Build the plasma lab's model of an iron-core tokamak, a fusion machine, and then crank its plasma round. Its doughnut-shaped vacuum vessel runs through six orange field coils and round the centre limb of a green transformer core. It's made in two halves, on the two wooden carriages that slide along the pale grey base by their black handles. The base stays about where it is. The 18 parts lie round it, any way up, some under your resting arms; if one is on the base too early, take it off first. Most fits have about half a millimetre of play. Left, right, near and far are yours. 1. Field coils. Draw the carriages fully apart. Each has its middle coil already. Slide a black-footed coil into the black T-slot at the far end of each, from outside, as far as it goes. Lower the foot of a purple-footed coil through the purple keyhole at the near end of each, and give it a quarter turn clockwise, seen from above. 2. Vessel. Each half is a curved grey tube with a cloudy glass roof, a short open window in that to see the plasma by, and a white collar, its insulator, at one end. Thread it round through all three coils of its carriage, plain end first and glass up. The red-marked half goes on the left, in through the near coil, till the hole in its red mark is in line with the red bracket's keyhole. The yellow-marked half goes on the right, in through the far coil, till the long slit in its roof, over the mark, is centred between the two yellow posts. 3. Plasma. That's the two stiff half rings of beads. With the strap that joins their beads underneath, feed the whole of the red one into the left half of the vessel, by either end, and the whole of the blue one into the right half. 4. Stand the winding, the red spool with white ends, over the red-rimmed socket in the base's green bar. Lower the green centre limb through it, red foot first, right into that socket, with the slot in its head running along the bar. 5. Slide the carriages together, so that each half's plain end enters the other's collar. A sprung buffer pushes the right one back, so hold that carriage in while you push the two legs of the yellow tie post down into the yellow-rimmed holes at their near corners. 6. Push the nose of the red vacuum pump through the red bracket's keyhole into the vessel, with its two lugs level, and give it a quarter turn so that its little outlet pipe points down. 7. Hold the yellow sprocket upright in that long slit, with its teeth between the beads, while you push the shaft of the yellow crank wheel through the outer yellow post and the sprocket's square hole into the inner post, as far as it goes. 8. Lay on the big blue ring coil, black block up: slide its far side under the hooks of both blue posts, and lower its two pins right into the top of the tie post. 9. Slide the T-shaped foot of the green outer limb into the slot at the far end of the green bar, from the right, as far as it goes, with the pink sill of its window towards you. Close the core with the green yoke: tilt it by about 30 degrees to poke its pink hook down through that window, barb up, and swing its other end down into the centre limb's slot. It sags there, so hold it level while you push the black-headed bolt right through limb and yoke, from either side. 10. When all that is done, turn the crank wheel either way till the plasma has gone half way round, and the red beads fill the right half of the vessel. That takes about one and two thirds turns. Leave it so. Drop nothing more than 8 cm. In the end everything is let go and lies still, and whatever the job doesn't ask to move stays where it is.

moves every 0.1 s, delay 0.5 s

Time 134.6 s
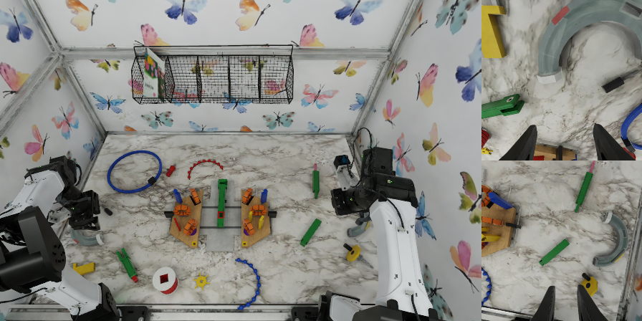C551 R569666345491591541598502518025 L386698345511599501464502593058

L500508497506495492500
L502508500505496494500
L503507503505498496500
L504508504504499497500
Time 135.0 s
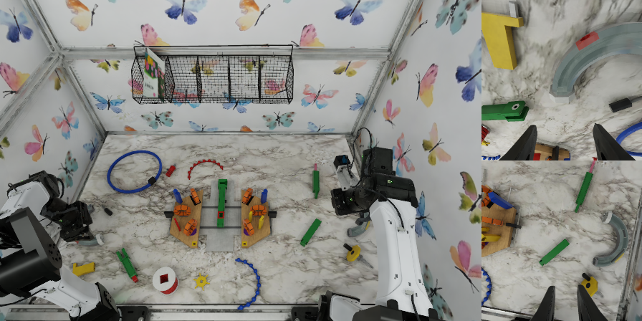C551 R569666345491591541598502518025 L381702340521598506454505588058

L504507504503499497500
L504507504503499497500
L504507504502499497500
L505506503502499497500
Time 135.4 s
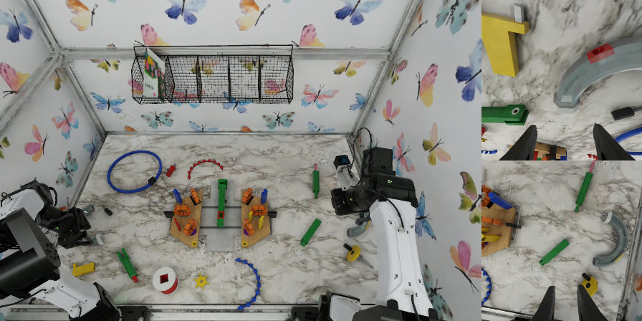C551 R569666345491591541598502518025 L381705338525596509450505587058

L504504502501499497500
L504503501501499496500
L504502501501499496500
L504502501501499496500
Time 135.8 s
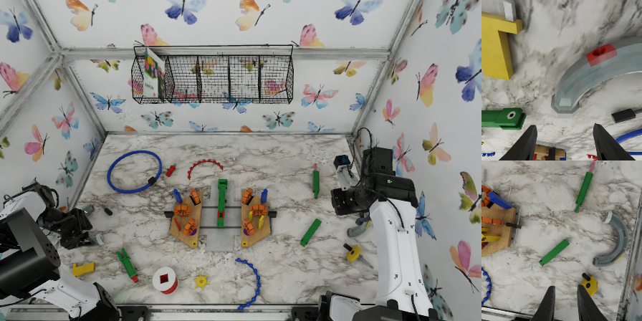C551 R569666345491591541598502518025 L381707339525596511450503587058

L505502501501499496500
L504503501500499497500
L503502500
L501502500
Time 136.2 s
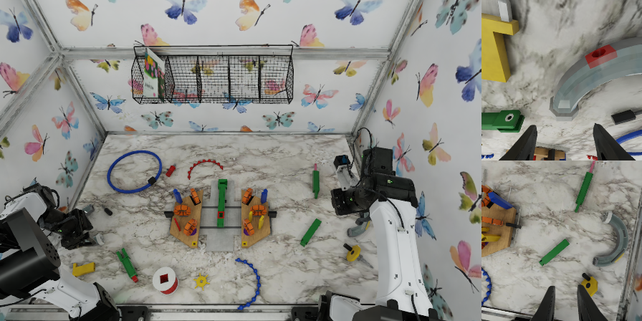C551 R569666345491591541598502518025 L381708339525596512450502587058

hold
hold
hold
L500504499499500500500
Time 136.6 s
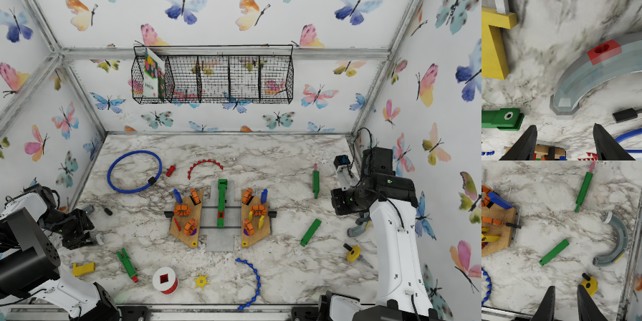C551 R569666345491591541598502518025 L382708339527596513450502587059

L500508499497501501500
L500514499496501501500
L500517499495502502500
L500517499496502503500
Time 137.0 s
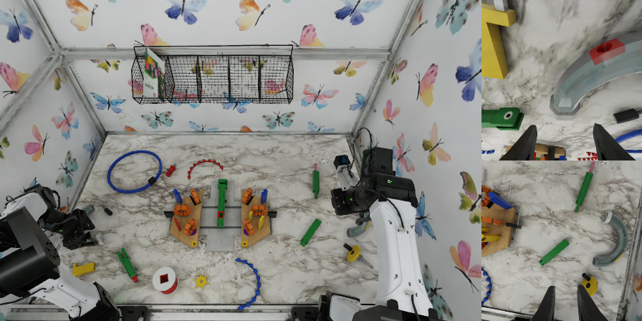C551 R569666345491591541598502518025 L383708340527595513450503586059

L500514500497502504500
L499511501498501504500
L498510501499501503500
L498510501499501503500
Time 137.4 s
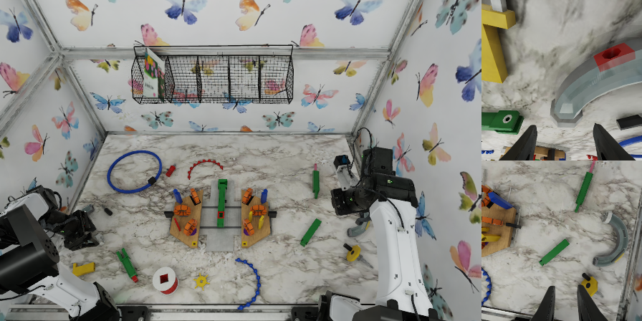C551 R569666345491591541598502518025 L383712339529595510449506586059

L498507500
L499506501
L499506501
L499505500
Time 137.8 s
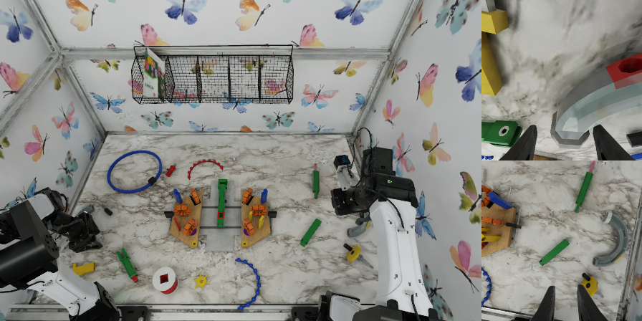C551 R569666345491591541598502518025 L384716339528596508450508586059

L499504499
L498502500
L498501499
hold
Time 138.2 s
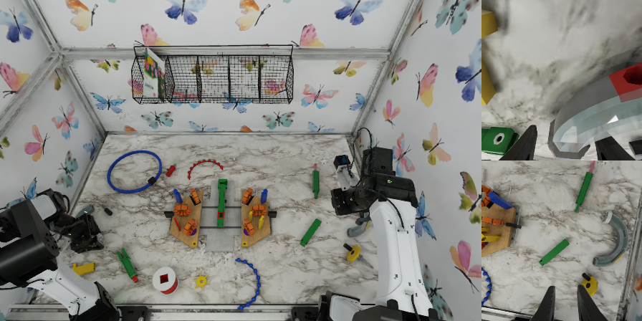C551 R569666345491591541598502518025 L384718339528596508450507586059

hold
hold
L499500499499501501460
L500500500499500500460
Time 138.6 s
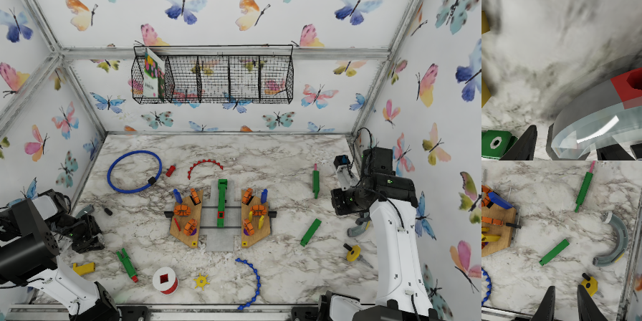C551 R569666345491591541598502518025 L384718340528596508450507586059

L500500500500500500460
L500500500500500500464
L500500500500500500464
L500500500500500500464
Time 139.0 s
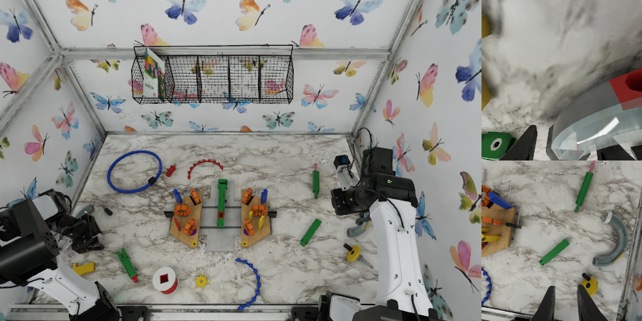C551 R569666345491591541598502518025 L384719339526596507451507587049

hold
hold
hold
hold
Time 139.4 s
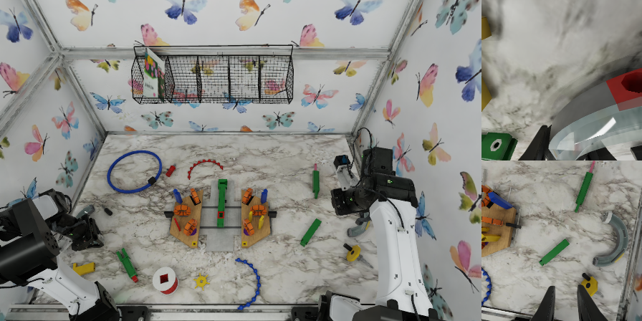C551 R569666345491591541598502518025 L384719339526596507451507587037

L500498500
L500496500
L500491500
L500485500
L501479500500503500490
L501474501501506501490
L500475504502513503490
L499477506504518504490
L499482507505523504490
L500486506505526504490
L500489506504528504490
L499490506504529504490
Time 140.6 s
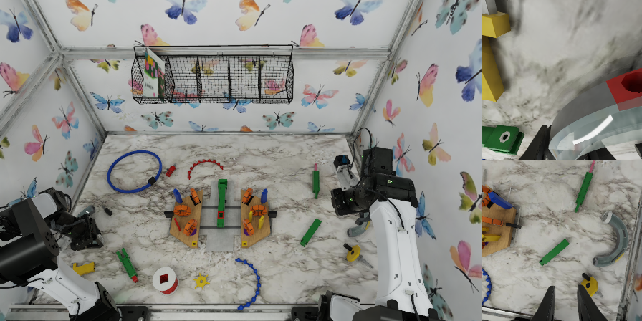C551 R569666345491591541598502518025 L385716338527596503453510588037

L499491507504529504490
L499493506503530503490
L499494506503530503490
L499494507503530503490
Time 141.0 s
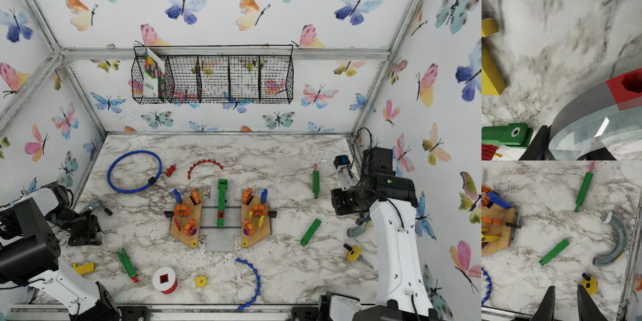C551 R569666345491591541598502518025 L385714339525597499471508595037

L499493507503530502490
L499493508503530502490
L498493508502530502490
L499493507502530501490
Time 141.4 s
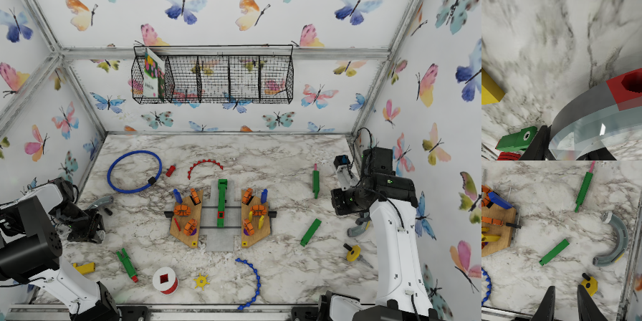C551 R569666345491591541598502518025 L386713339521598494498506600037

L499493507502530501490
L500493507502530501490
L500493507501530500490
L500493508501529500490
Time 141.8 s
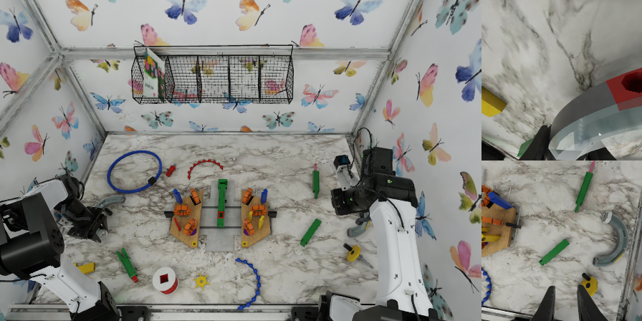C551 R569666345491591541598502518025 L387713340517598489529506596037

L499493508501529500490
L500493507501529500490
L501492507501530499490
L501492508500530499490
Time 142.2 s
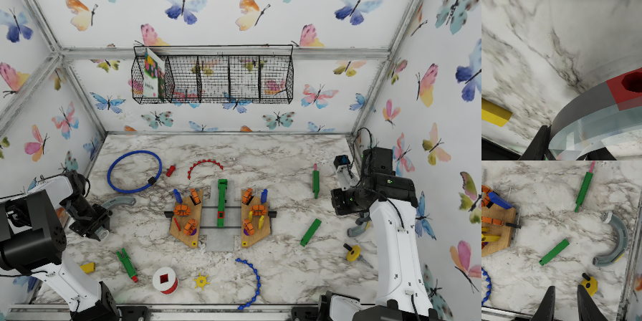C551 R569666345491591541598502518025 L387713341513598485551507586037

L501493508500530498490
L501493508500530498490
L501493507499530498490
L501492507499529498490
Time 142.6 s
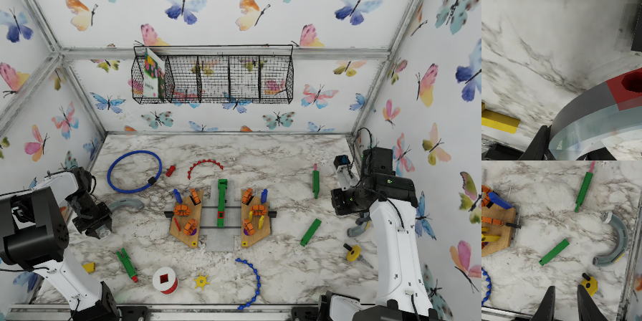C551 R569666345491591541598502518025 L387712342508598481572508569037

L502492507498529498490
L502492507498529498490
L502492507498529497490
L502493506497529497490
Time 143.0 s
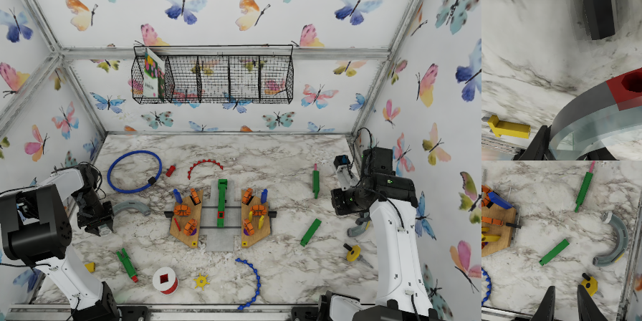C551 R569666345491591541598502518025 L388712343503597477589508546037

L502493506497529497490
L503493506497529497490
L503498506497525496490
L502502505497522497490
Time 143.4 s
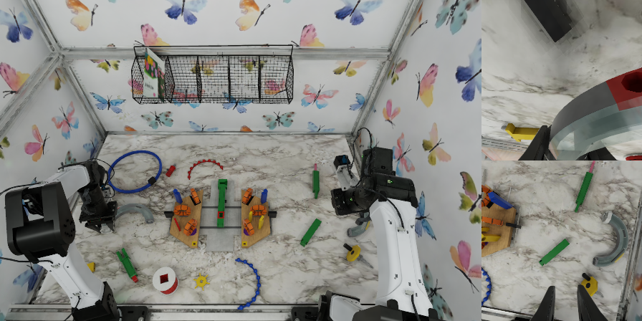C551 R569666345491591541598502518025 L388711345496597474598508516037

L501508504498515497490
L500510504500510498490
L500511505501506498490
L500508503501504498490
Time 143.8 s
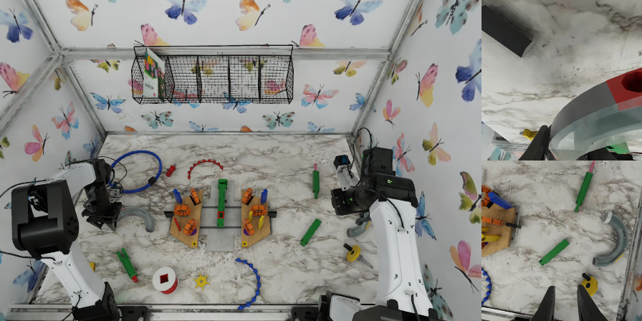C551 R569666345491591541598502518025 L389711346491596473599507489037

L501508503501503498490
L501507502501502498490
L502508502
L502507502
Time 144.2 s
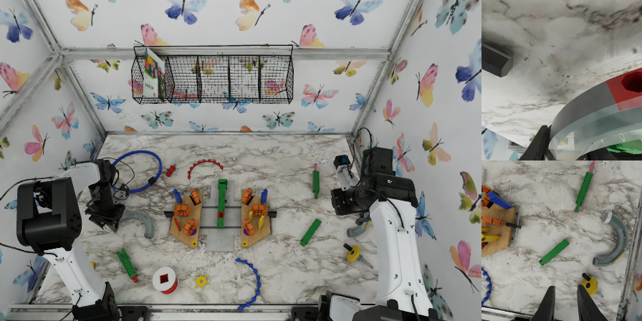C551 R569666345491591541598502518025 L389714347489595471597505478037

L502507502
L502506502
L502504501
L502504501
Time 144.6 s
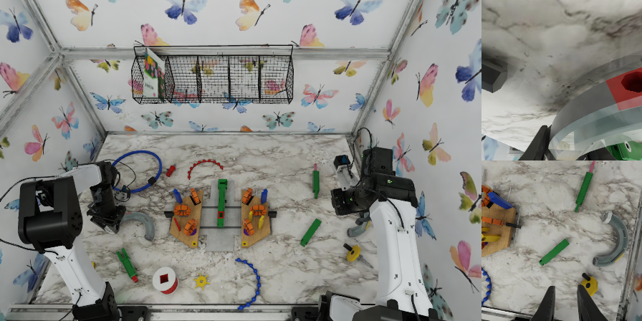C551 R569666345491591541598502518025 L388717347488595472597505477037

L502504501
L502504501
L502504501
L502504501
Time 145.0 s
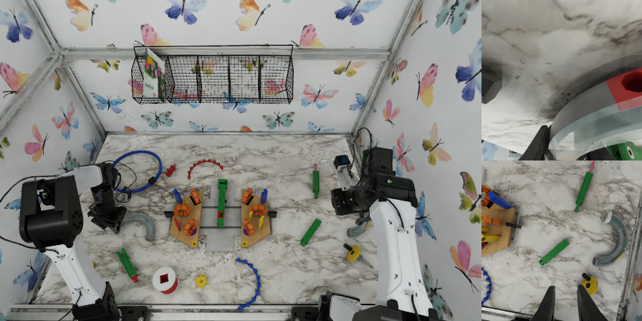C551 R569666345491591541598502518025 L388718347488595472597505477037

L502503500
L501503500
L501503500500500499518
L501503500500500499518
L501503500500500499516
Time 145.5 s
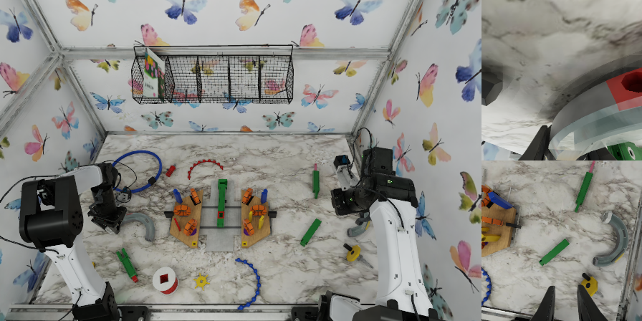C551 R569666345491591541598502518025 L388718347488595472597505476037

hold
L501498501
L501497501
L500497501
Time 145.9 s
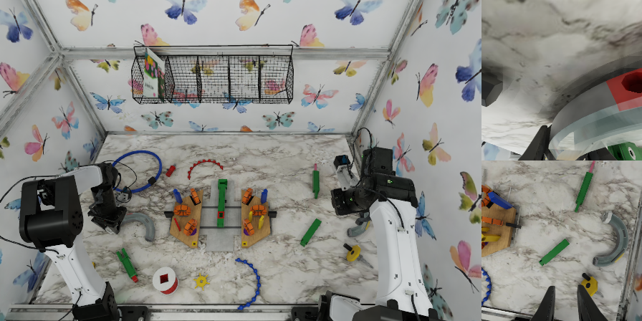C551 R569666345491591541598502518025 L388719347488595472597505475053

L500497501
L500498501
L500497501
L500498501
L500498500
L500498500
L500498501
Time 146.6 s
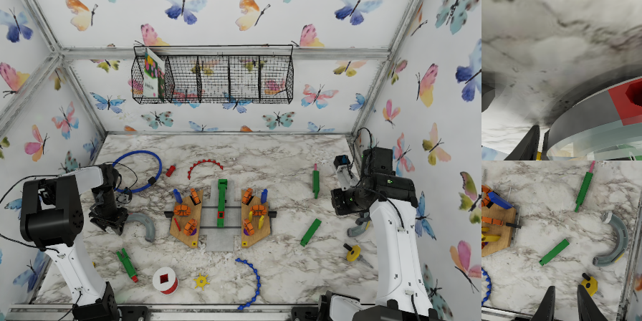C551 R569666345491591541598502518025 L389720347489595472597504475053

L500498501
L500498501
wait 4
L500497501
L500496501
L501490503
L501485504
L503477507
L504471507501499500500
L505471506502495501500
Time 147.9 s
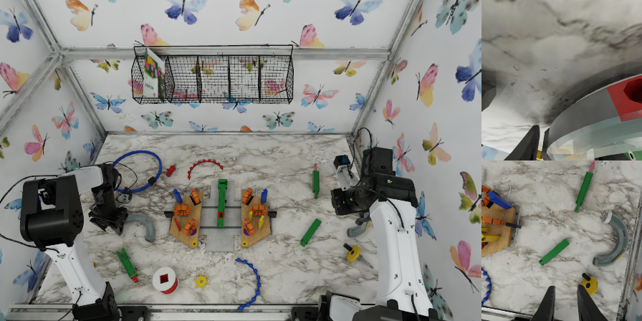C551 R569666345491591541598502518025 L389719347489595471597504475053

L506473504502490502500
L507482501502484503500
L508489501503479504500
L508494501505475505500
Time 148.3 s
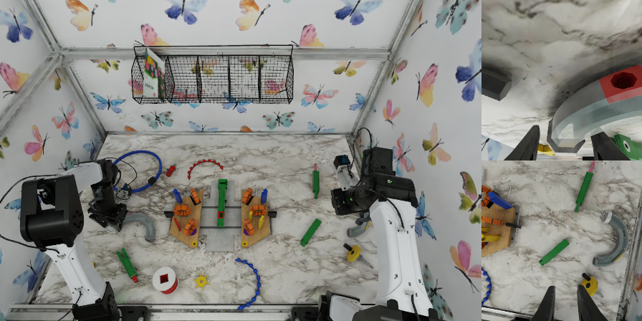C551 R569666345491591541598502518025 L389714350489596473597504475053

L508495503506472506500
L508496505507471506500
L508497506507470506500
L507498506508470506500
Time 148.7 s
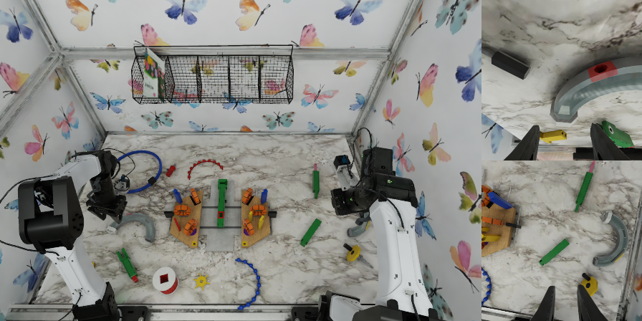C551 R569666345491591541598502518025 L391708352489596474599507485053

L507498507508470506500
L507498508509470506500
L507499507509470505500
L507500507508469505500
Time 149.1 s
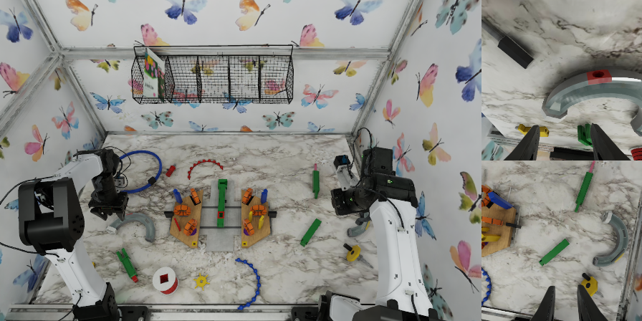C551 R569666345491591541598502518025 L394707352490597476599511507053

L507500506508469504500
L507500507508469504500
L507500507508469504500
L507499507508469504500
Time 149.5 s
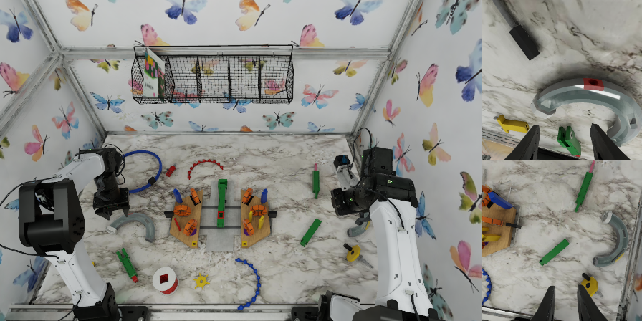C551 R569666345491591541598502518025 L396705354492598480593515534053

L508500506508469503500
L508500506507469503500
L507500506507469503500
L507499506507469502500
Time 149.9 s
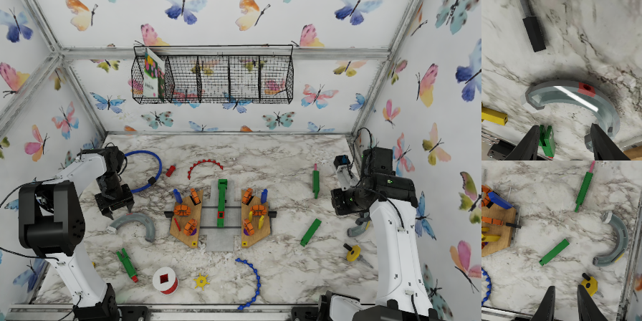C551 R569666345491591541598502518025 L399705356493598483580515559053

L507499506507469502500
L507498506507469502500
L508499506507469501500
L507500505507470501500
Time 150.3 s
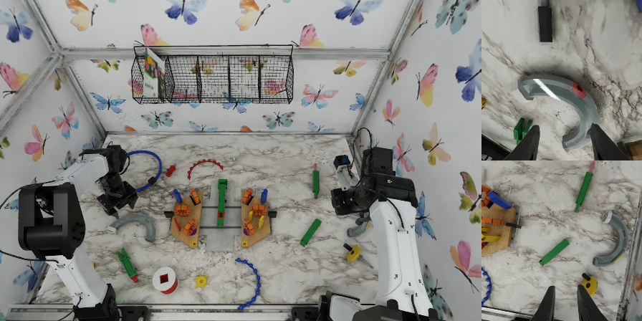C551 R569666345491591541598502518025 L402704357495599487560513579053

L507500505507470501500
L506504504506473500500
L505507505505476500500
L502511503503483500500
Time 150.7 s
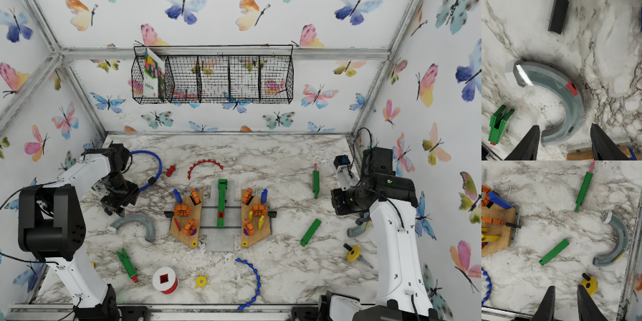C551 R569666345491591541598502518025 L406703359496600492533509594053

L500512503503489501500
L500513502502494501500
L499514501501496501500
L499513502501497501500
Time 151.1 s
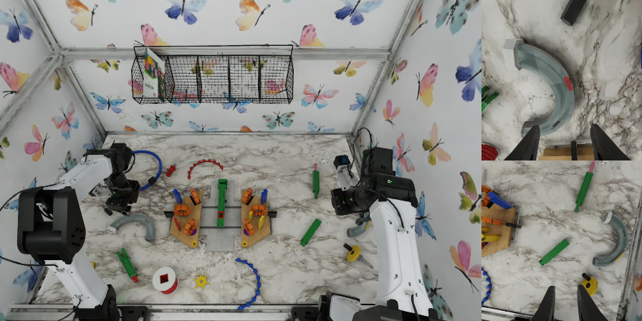C551 R569666345491591541598502518025 L408703360498600496508504600053

L499514501
L499513500
L498511500
L499510500
